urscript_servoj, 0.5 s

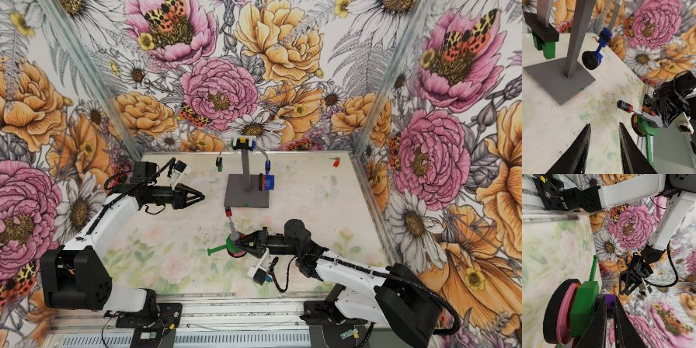R joints 45 66 22 35 -39 -90, 156 3 201, 10 99 -11, 9 10 99, 11. L joints -1 83 65 -40 60 18, 317 149 229, 24 -87 -43, -72 -46 52, 38. Camera -140 -58 887, 64 -1 -77, -1 -100 0
servoj([0.7895, 1.1483, 0.3835, 0.6127, -0.6878, -1.5714]) # right
rq_move(225) # right
servoj([-0.0247, 1.4511, 1.1402, -0.7066, 1.0391, 0.3179]) # left
rq_move(154) # left

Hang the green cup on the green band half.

servoj([0.9472, 1.4413, 0.5001, 0.7684, -0.3739, -1.5692]) # right
rq_move(255) # right
servoj([0.0557, 1.5310, 1.2467, -1.0232, 0.8362, -0.2862]) # left
rq_move(151) # left
